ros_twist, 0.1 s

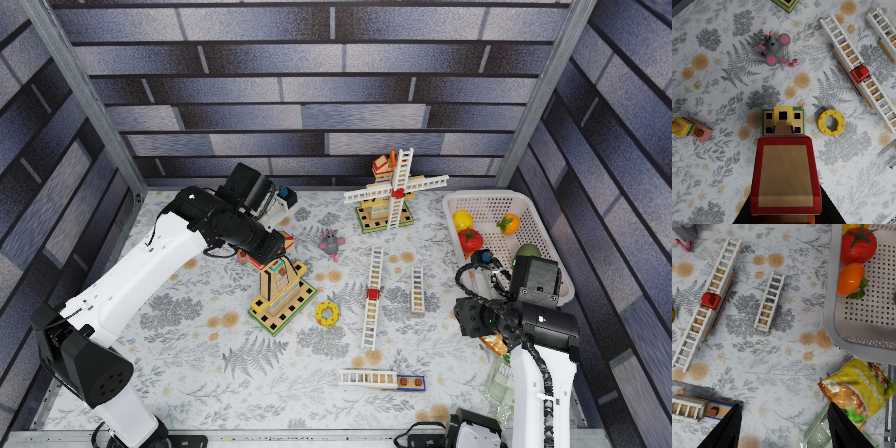R 216 -326 204, 56 10 -83, 17 -99 0, 58. L 340 68 239, 35 -30 -88, -65 -76 0, 31. Camera -120 -59 874, 64 0 -77, 0 -100 0

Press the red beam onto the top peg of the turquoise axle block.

right_twist: {linear: {x: 0.000, y: 0.000, z: 0.000}, angular: {x: 0.00, y: 0.00, z: 0.00}}
right_gripper: {position: 0.058}
left_twist: {linear: {x: 0.001, y: 0.001, z: -0.018}, angular: {x: -0.01, y: -0.04, z: -0.01}}
left_gripper: {position: 0.000}
